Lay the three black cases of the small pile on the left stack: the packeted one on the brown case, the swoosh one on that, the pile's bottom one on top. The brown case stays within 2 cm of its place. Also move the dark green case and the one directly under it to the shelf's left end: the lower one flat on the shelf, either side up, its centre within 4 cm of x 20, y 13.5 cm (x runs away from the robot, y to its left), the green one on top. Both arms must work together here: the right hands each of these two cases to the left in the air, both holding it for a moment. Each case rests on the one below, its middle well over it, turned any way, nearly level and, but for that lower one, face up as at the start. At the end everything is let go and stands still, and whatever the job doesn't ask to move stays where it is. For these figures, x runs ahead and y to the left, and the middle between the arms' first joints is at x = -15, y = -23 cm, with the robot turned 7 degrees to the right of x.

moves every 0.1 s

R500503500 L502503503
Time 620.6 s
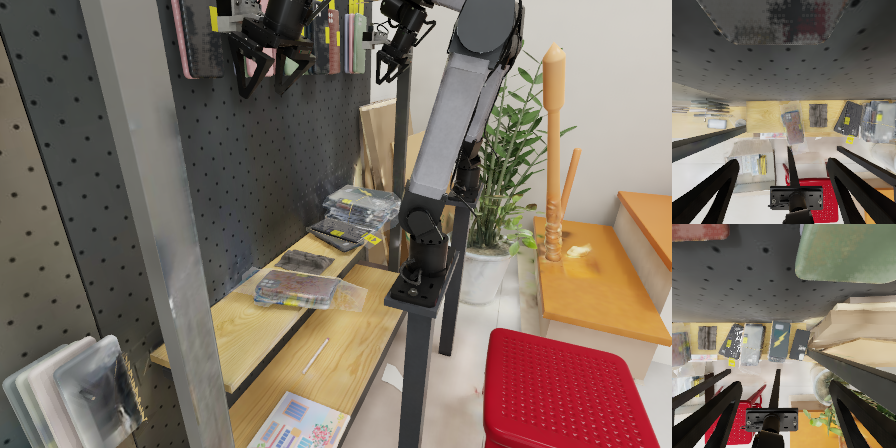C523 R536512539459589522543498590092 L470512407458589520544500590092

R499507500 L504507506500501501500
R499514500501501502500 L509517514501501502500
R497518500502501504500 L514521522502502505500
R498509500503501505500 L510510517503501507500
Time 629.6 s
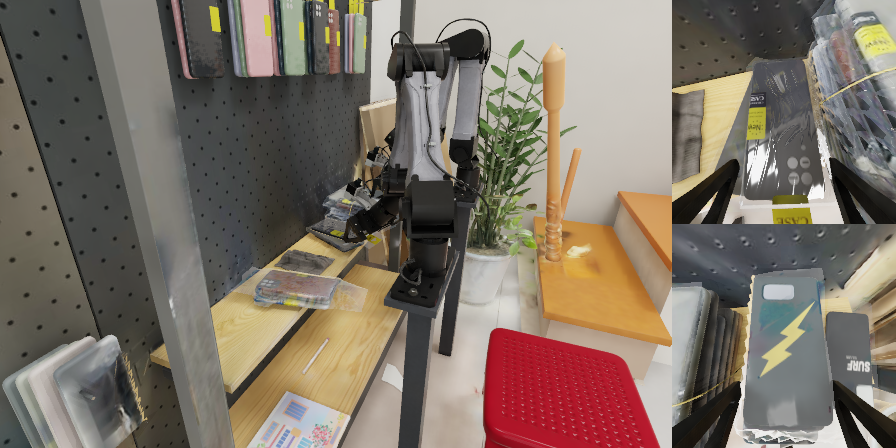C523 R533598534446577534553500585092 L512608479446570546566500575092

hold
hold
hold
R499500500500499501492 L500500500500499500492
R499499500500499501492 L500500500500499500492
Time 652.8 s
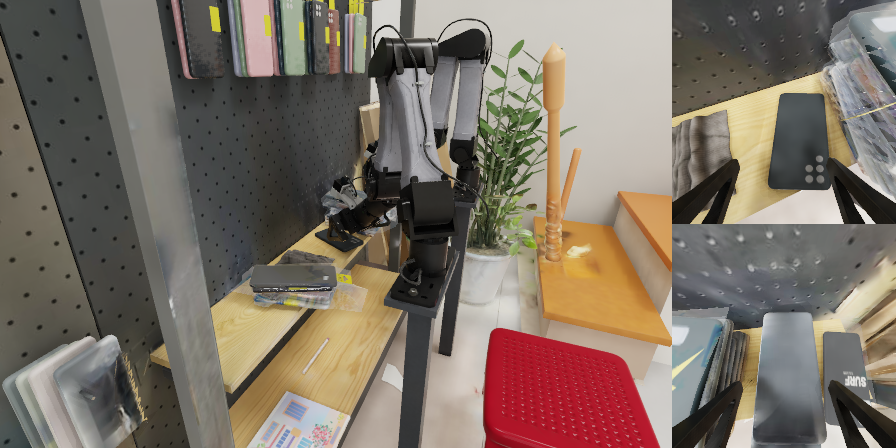C523 R529592535438567540555500584091 L503604475449566555573500568092

L510505525503510498500
L511505524503510498500
L510506522503509498500
L510506520503509498500
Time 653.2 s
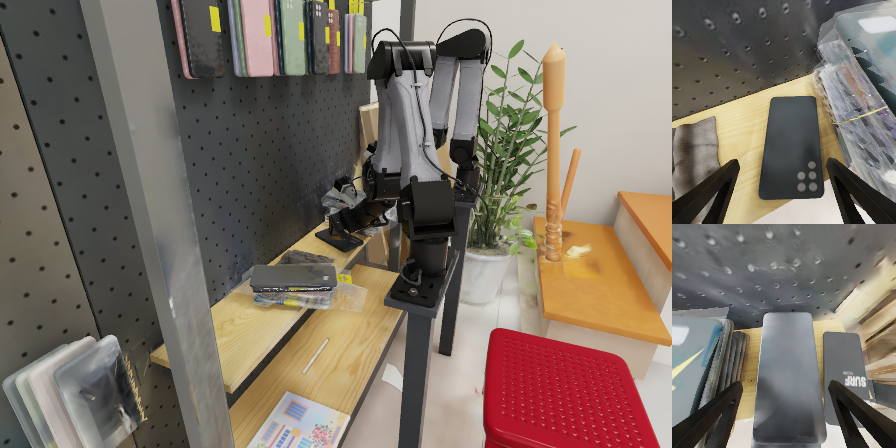C523 R529592535438567540555500584091 L503605478451566557576499566092

L509505518503508498500
L509504516503507498500
L508503515503506498500
L507503514503506498500
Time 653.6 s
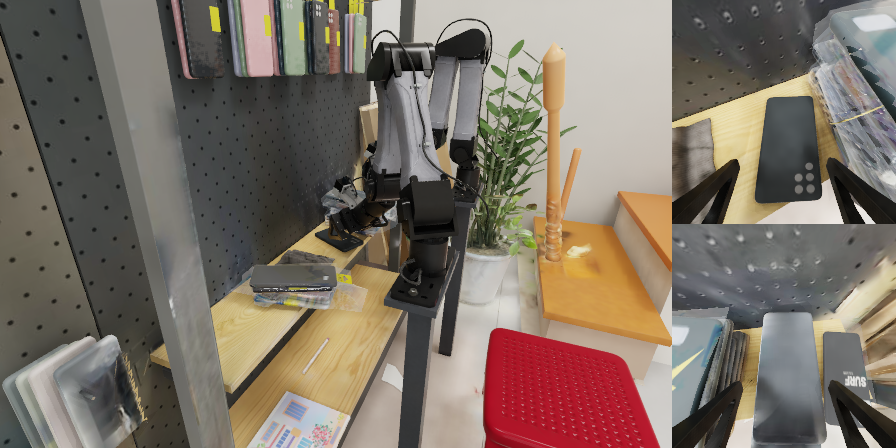C523 R529592535438567540555500584091 L504605479452566558577499564092

L507503514502506498500
L507504513502506498500
L506503511502504499500
L505501506502503499500
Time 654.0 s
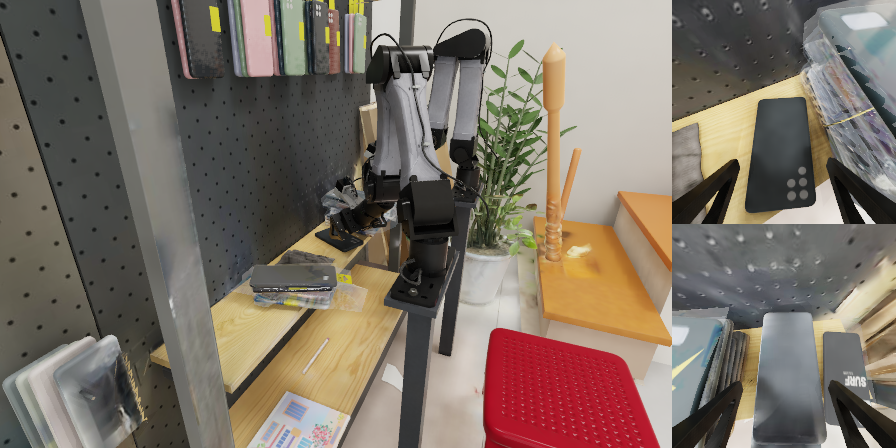C523 R529592535438567540555500584091 L505606482455566560579497561092

L503500503
L502499502
hold
hold
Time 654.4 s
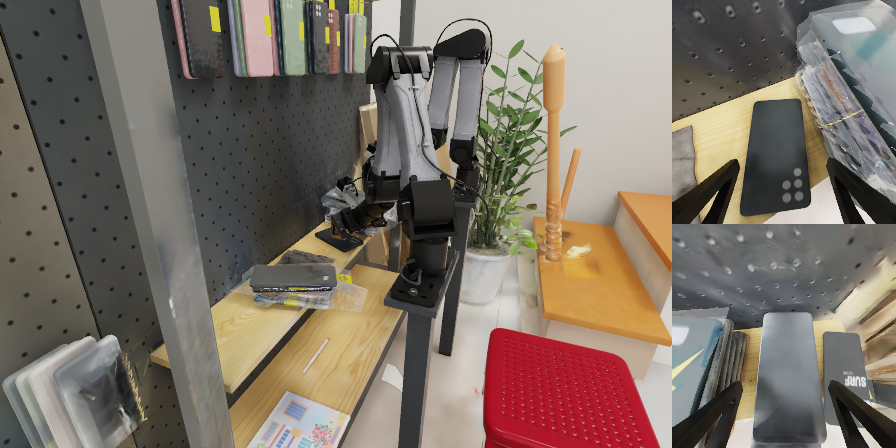C523 R529592535438567540555500584091 L506606483456565562580496560092

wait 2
L499503498498499500500
L500506497
L500510494497499500500
L500513492496499500500
L499512492496499500500
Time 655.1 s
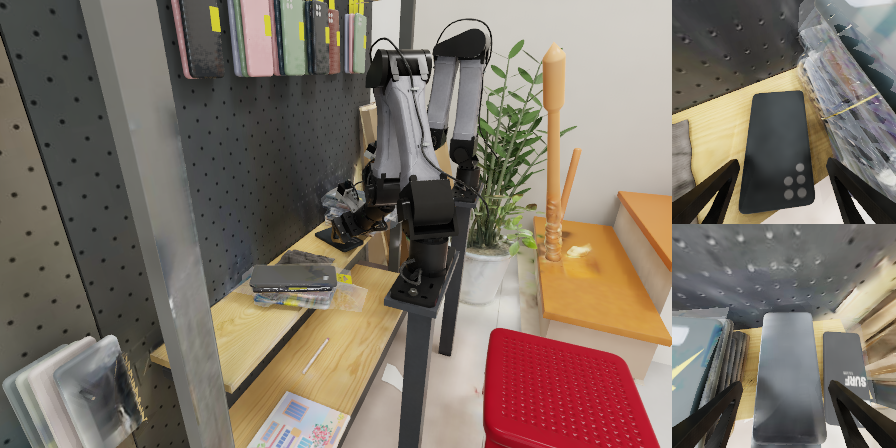C523 R529592535438567540555500584091 L506609481457567560580498560092

L499509494497499500500
L499508495497499500500
L499507494497499500500
L499508494497499500500
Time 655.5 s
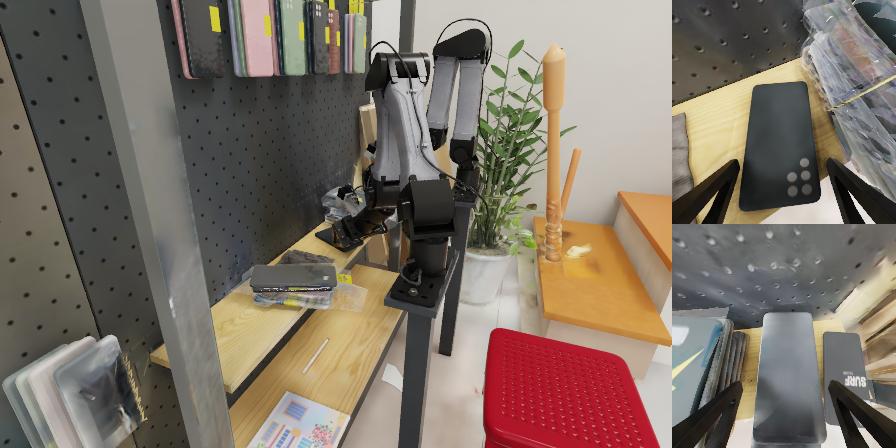C523 R529592535438567540555500584091 L506612480457569558580499560092

L499508494497499500500
L499507494497499500500
L499504496
L499502498
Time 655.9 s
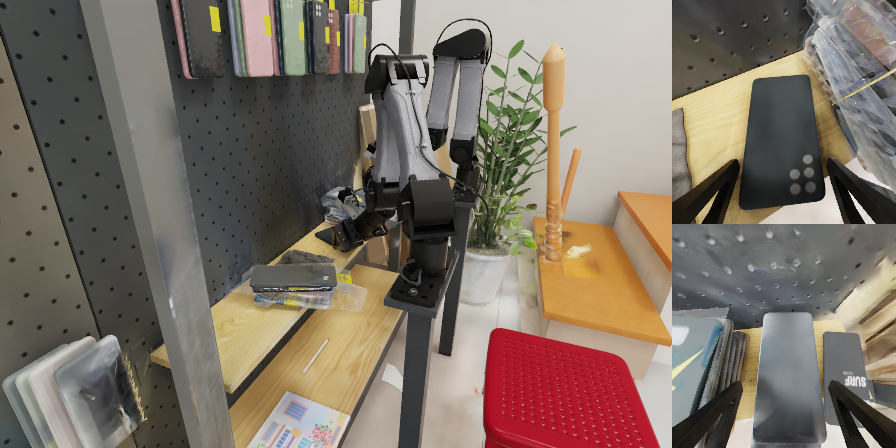C523 R529592535438567540555500584091 L507613479458570557580500560092

L499502498
L499502498
L498501498
L498501498
L498501498
L498501498
L499501498
L499501497
L499501497
L499501497
L499501497
R501502500 L499501498499499500492
R502503500 L499501498499500500492
R503504501500500499500 L499500499500500500484
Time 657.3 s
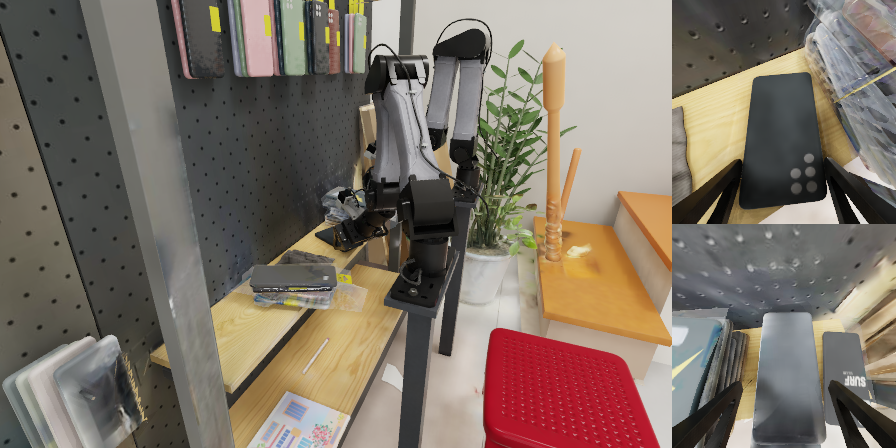C523 R529592535438567540555500584091 L507614478457571556580500560082

R504505500499501498500 L499500499500500500484
R504507499 L499495502501500500484
R505510497498500497500 L499490505503500501484
R506512497498500496500 L497483500502499500492
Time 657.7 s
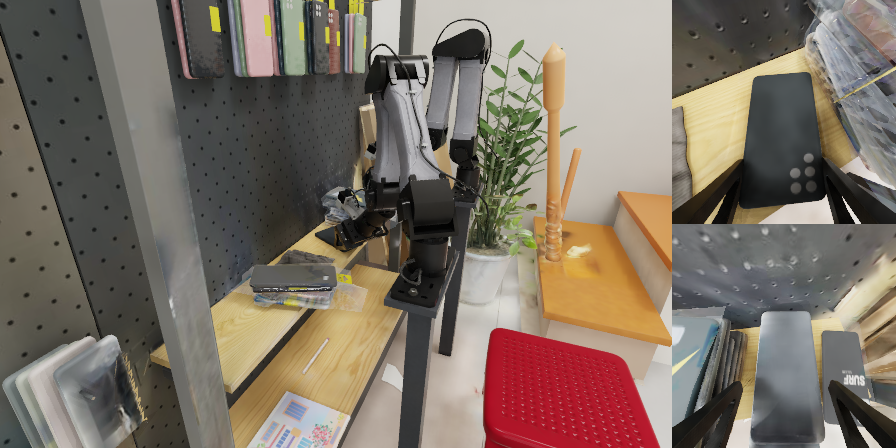C523 R530593535439568540555500583091 L507614478457571556580500560077

R506513496498500495500 L495475493501499500492
R506512497498500496500 L492468481500494500492
R506511497498500496500 L489465472501490500490
R505510496498499497500 L487471470501488500490
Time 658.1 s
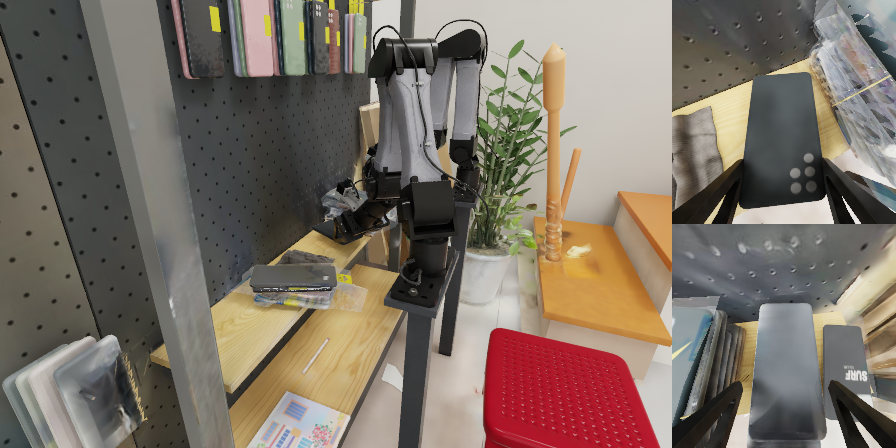C523 R531595535440570539555500583091 L505606474455571554577501563077

R505510497498500497500 L485476465500484500490
R506511496498500496500 L484477461500482500490
R505510497498500496500 L485476461501481500490
R505510497498500497500 L483477458502480500490
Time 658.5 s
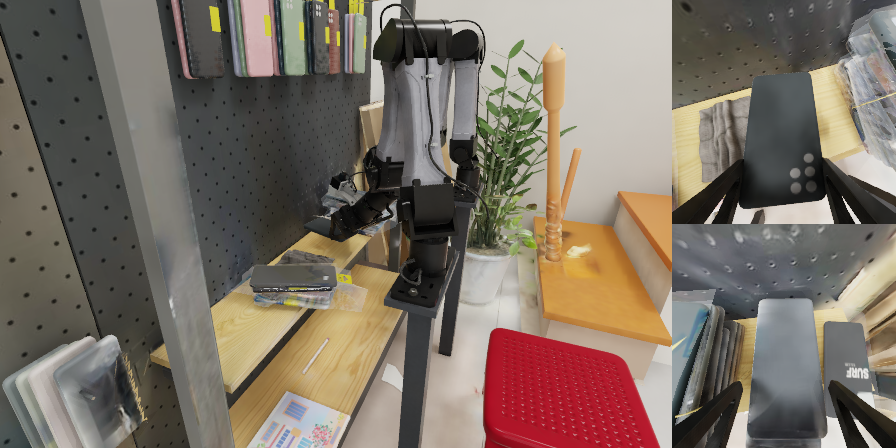C523 R532596534442571539555500583091 L502599464448571547567501574077

R506511496498500496500 L481479456502478500490
R506511496498500496500 L483484458501480500490
R505509497498500497500 L482486456502479501490
R506511496498499496500 L482489454503478501490
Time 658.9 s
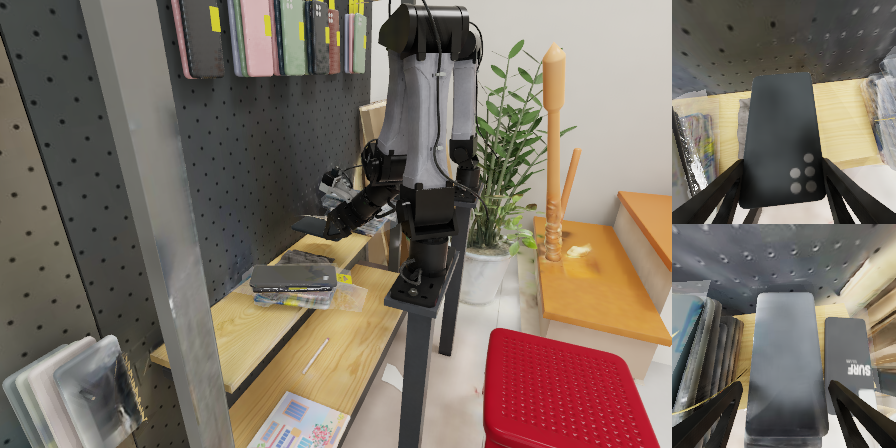C523 R532598534443573538555500583091 L497594453440570538552499585077

R506511496498499496500 L483491458503481501490
R505509497498500497500 L482492458504480501490
R504507498 L480493458505479502490
R504506498 L483495463505482502490
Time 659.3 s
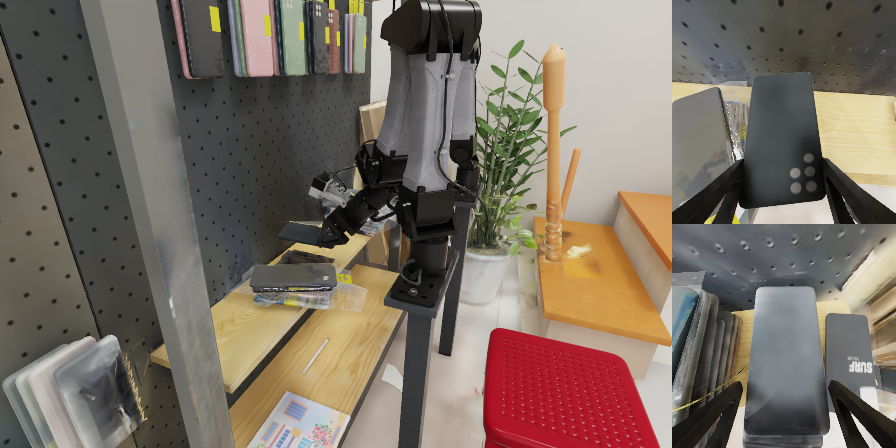C523 R533599533444574537555500583091 L492592440433569527535497594077

R504506498 L483496462505481502490
R503505498 L482495461506480503490
R502504499 L483494467506482504490
R501502499 L485496467505484504490
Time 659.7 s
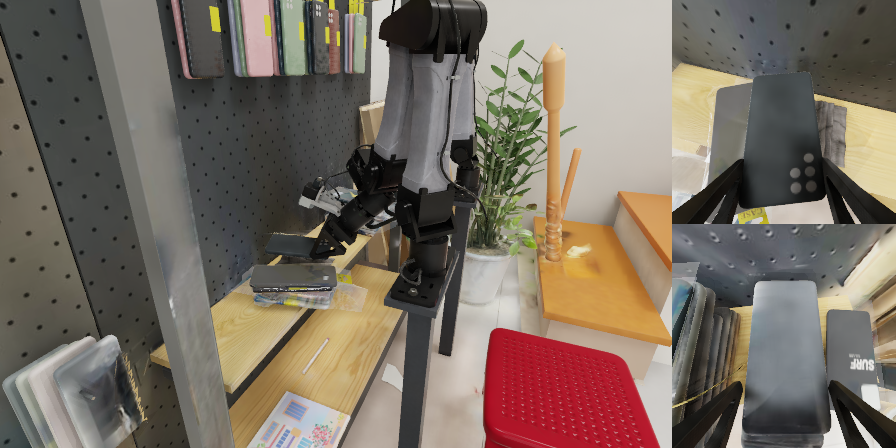C523 R534600533446575537555499583091 L488593429429569516518496598077

L487497472505486504490
L487497473506486504490
L491498481504490503490
L494501487502493502490
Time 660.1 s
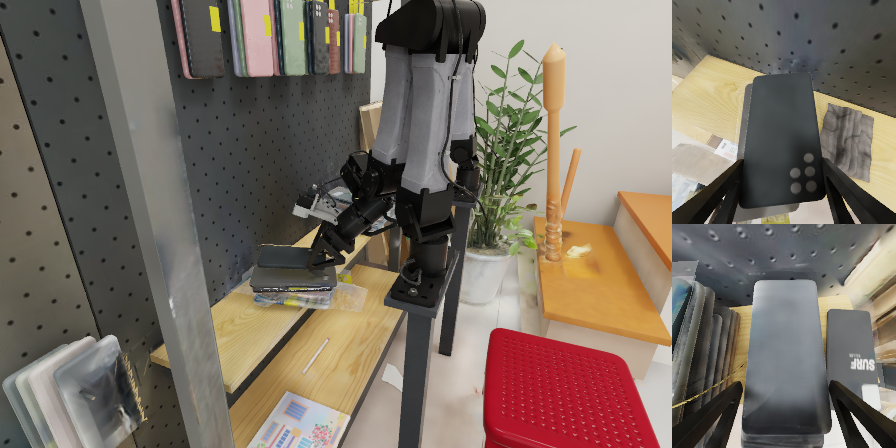C523 R534600533445575537555499583091 L485595421428569508507496600077

L497503490500495501490
L498504490499496501490
L498502492500496502490
L498501493500497502490
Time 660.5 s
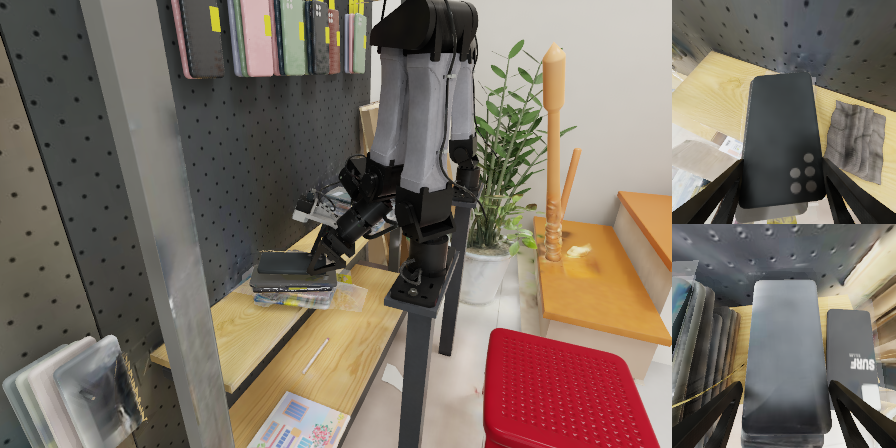C523 R534600533445575537555499583091 L486597419429570504505499600077

L499502492500497501490
L500503492499497501490
L501505491499498500490
L500503492
